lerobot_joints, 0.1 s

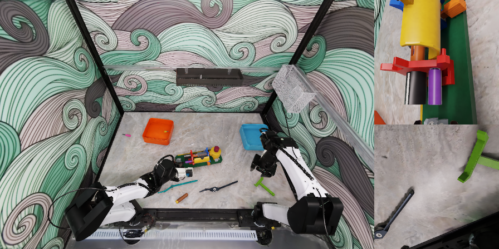R joints -1 73 63 -83 -4 31, 180 -298 150, -4 7 -100, -55 -84 -4, 49. L joints -43 69 18 18 -3 54, 242 79 89, 64 -56 -52, -69 -14 -71, 25. Camera -135 54 887, 65 0 -76, 1 -100 1
{"right_j1.pos": -1.5, "right_j2.pos": 73.1, "right_j3.pos": 63.1, "right_j4.pos": -83.3, "right_j5.pos": -4.0, "right_j6.pos": 31.2, "right_grip.pos": 52, "left_j1.pos": -43.4, "left_j2.pos": 68.6, "left_j3.pos": 17.9, "left_j4.pos": 18.4, "left_j5.pos": -2.6, "left_j6.pos": 53.7, "left_grip.pos": 26}

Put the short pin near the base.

{"right_j1.pos": -12.2, "right_j2.pos": 69.6, "right_j3.pos": 59.4, "right_j4.pos": -81.4, "right_j5.pos": -1.3, "right_j6.pos": 17.1, "right_grip.pos": 53, "left_j1.pos": -43.4, "left_j2.pos": 69.0, "left_j3.pos": 18.2, "left_j4.pos": 18.3, "left_j5.pos": -2.6, "left_j6.pos": 53.7, "left_grip.pos": 25}
